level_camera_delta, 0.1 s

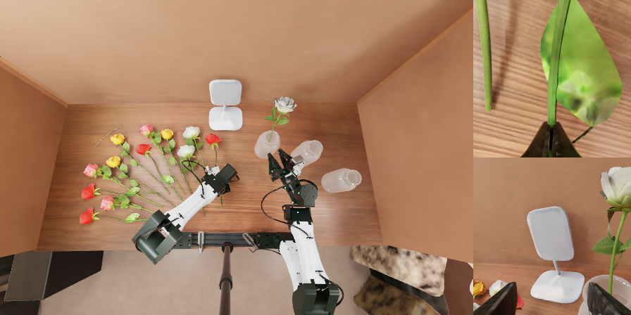R 179 716 193, -44 -1 90, 87 26 42, 49. L -40 943 83, 5 100 4, 96 -6 29, 5. Camera 998, 4 97 24, 100 -4 0

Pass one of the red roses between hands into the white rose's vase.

R472515463497496501501 L524454543525515474495
